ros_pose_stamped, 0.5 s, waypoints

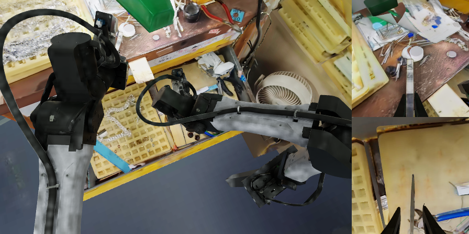R 372 -149 72, 54 -15 -83, -33 -94 -5, 29. L 484 -40 295, 64 -53 -55, -69 -71 -12, 10. Camera 158 6 756, 25 -17 -95, -54 -84 1
right_pose: {position: {x: 0.3722, y: -0.1490, z: 0.0725}, orientation: {x: 0.941, y: -0.168, z: 0.293, w: 0.026}}
right_gripper: {position: 0.0292}
left_pose: {position: {x: 0.4844, y: -0.0402, z: 0.2955}, orientation: {x: 0.805, y: -0.355, z: 0.457, w: 0.130}}
left_gripper: {position: 0.0095}

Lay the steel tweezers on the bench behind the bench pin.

right_pose: {position: {x: 0.3727, y: -0.1528, z: 0.0689}, orientation: {x: 0.940, y: -0.172, z: 0.294, w: 0.034}}
left_pose: {position: {x: 0.4871, y: -0.0419, z: 0.2855}, orientation: {x: 0.805, y: -0.364, z: 0.449, w: 0.133}}
left_gripper: {position: 0.0000}
